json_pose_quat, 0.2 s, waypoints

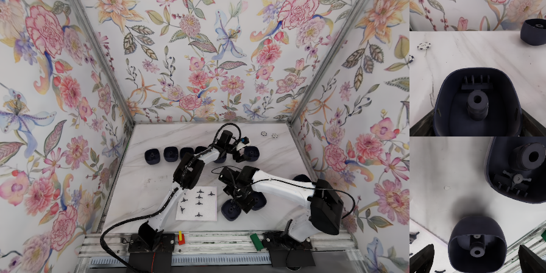R 156 -87 88, 1 -3 -100, -75 -66 1, 95. L 449 -192 60, 1 -94 -35, -100 -1 0, 83. Camera -126 75 910, 64 -1 -77, -2 -100 0
{"right": {"position": [0.156, -0.087, 0.088], "rotation": [0.009, 0.911, -0.413, 0.011], "gripper": 0.095}, "left": {"position": [0.449, -0.192, 0.060], "rotation": [0.401, 0.584, -0.577, 0.406], "gripper": 0.083}}

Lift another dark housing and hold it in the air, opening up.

{"right": {"rotation": [0.012, 0.910, -0.415, 0.008], "gripper": 0.096}, "left": {"position": [0.445, -0.191, 0.049], "rotation": [0.406, 0.588, -0.577, 0.396], "gripper": 0.074}}
